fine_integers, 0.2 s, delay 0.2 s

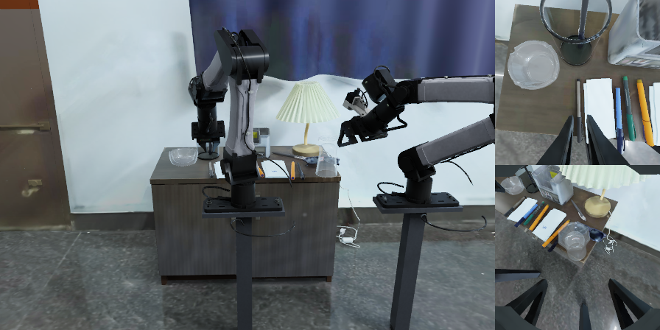R 185 -99 308, 61 37 -70, 50 -86 -3, 92. L 309 327 253, 50 1 -86, 6 -100 3, 21. Camera -1026 257 691, 94 -4 -35, -4 -100 -1
18540,-9914,30848,-26183,-6878,-10847,9200,30905,32696,25295,30192,1025,8154,2063

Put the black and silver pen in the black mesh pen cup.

19985,-8153,30541,-24923,-7325,-12354,9200,29428,32363,23140,30866,1139,5682,2089
